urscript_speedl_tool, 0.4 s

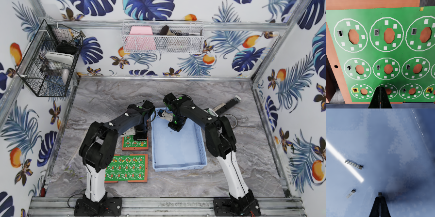R 96 965 505, 3 100 2, 53 -3 84, 2. L -93 945 435, -1 100 -1, -1 1 100, 2. Camera 981, 2 84 55, 100 -2 0

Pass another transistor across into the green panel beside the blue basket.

speedl(in_tool([-0.001, 0.000, -0.020, 0.00, 0.01, 0.00]), a=5) # right
rq_move(255) # right
speedl(in_tool([0.000, -0.003, -0.002, 0.00, 0.00, 0.01]), a=5) # left
rq_move(211) # left
